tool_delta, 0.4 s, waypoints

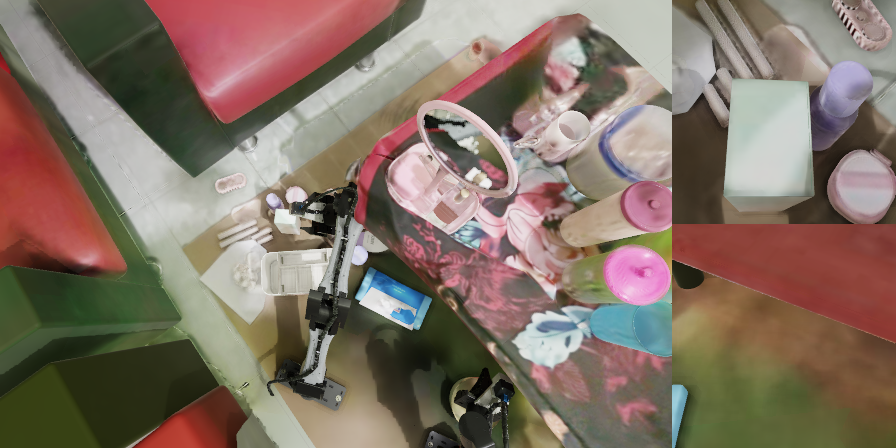R 356 984 -141, 37 49 79, 90 1 -43, 0. L -83 1046 264, -74 66 15, 10 -11 99, 71. Camera 1222, 0 97 22, 100 0 0

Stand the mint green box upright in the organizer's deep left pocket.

R486500500501495496501 L499499501500500500501
